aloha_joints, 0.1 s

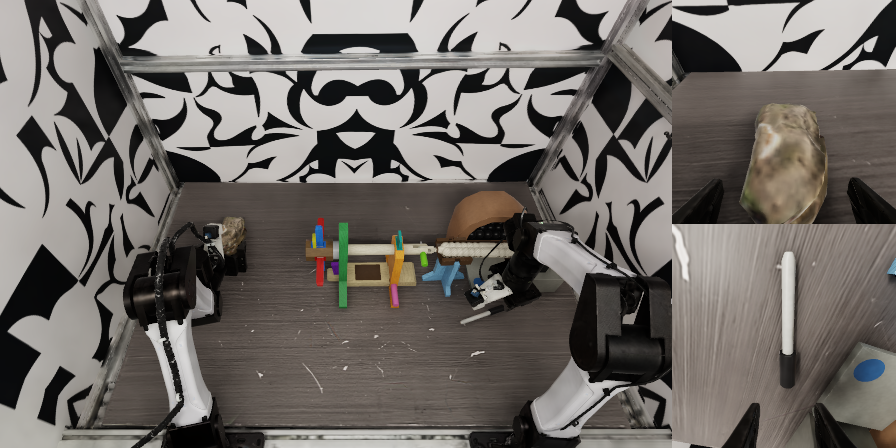R joints -5 100 68 -58 2 -113, 305 -334 66, 0 -4 -100, 95 32 -1, 38. L joints 13 126 43 69 14 3, 491 361 36, 96 -6 -27, -7 -100 0, 89. Camera -126 59 882, 63 0 -78, 0 -100 0
[0.221, 2.201, 0.759, 1.205, 0.249, 0.059, 0.99, -0.080, 1.743, 1.191, -1.013, 0.039, -1.967, 0.42]

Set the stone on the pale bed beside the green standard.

[0.210, 2.239, 0.817, 1.186, 0.237, 0.059, 1.00, -0.080, 1.743, 1.191, -1.011, 0.039, -1.967, 0.43]
